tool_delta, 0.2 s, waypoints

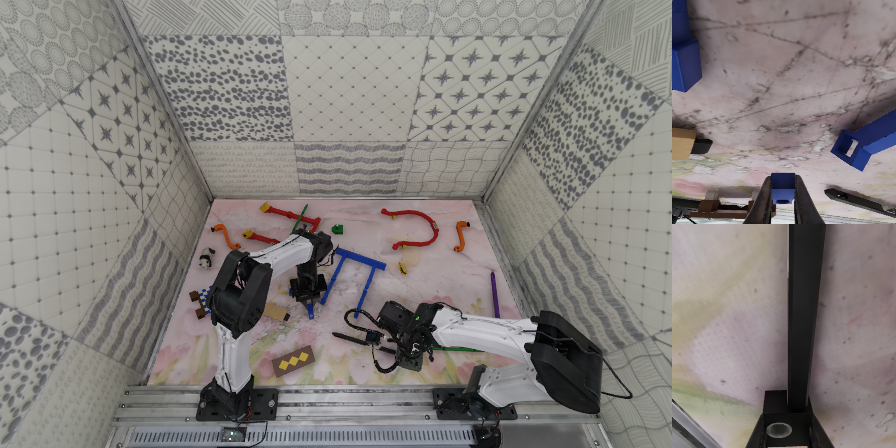R 199 862 228, 1 100 -1, 29 0 96, 27. L -77 836 372, 1 96 -29, 97 6 23, 16. Camera 881, 0 77 64, 100 0 0

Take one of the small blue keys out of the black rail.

R500500500500500500473 L535480486491512475484
